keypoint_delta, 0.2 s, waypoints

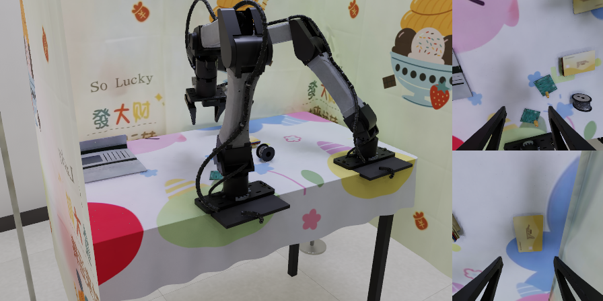R 40 464 1502, -2 100 0, -43 -1 90, 75. L -59 398 1236, -5 97 25, 96 -2 28, 64. Camera 523, 0 37 93, 100 0 0

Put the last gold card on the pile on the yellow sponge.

R493510499510500498499501503 L489491484488489534496500494
